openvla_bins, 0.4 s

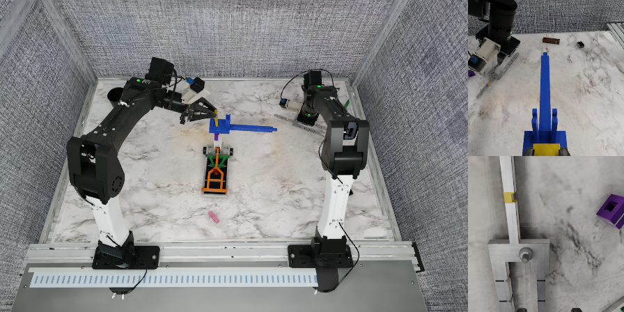R 286 -152 1092, 12 15 98, 37 -92 10, 28. L -65 -132 838, 93 22 30, -5 88 -48, 15. Camera 923, 2 -48 -87

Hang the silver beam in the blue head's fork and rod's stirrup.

129 128 134 128 128 128 78 128 128 128 128 128 128 0
